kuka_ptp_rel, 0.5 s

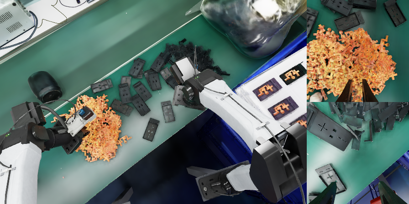R joints 11 98 66 -53 6 40, 312 -187 70, 10 -9 -99, -48 -87 3, 67. L joints 7 94 67 -58 27 73, 310 193 110, 13 -45 -89, -92 -39 6, 18. Camera 152 -2 779, 27 -8 -96, -31 -95 0

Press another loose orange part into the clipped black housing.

R: PTP_REL {A1 -0.04, A2 0.19, A3 0.19, A4 -0.07, A5 0.33, A6 0.41}
R: GRIP(67.9)
L: PTP_REL {A1 10.31, A2 26.74, A3 37.80, A4 -21.89, A5 -9.58, A6 22.63}
L: GRIP(17.7)
